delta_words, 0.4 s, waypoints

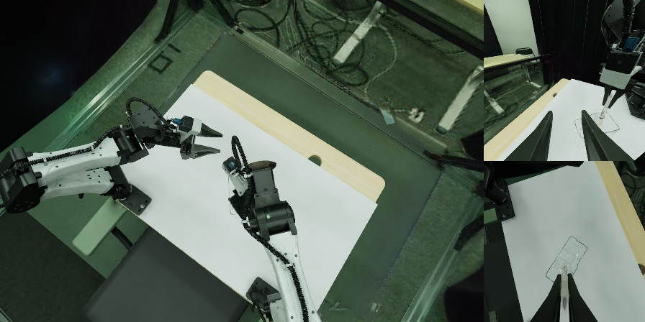R -4 800 164, -35 85 40, 79 4 61, 9. L -66 748 282, 99 9 -12, -12 -2 -99, 42. Camera 996, 0 96 29, 100 0 0

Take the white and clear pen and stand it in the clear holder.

R left 2 down 38 away 7 tipaway 4 tipleft 1 close 7 L right 0 open 1
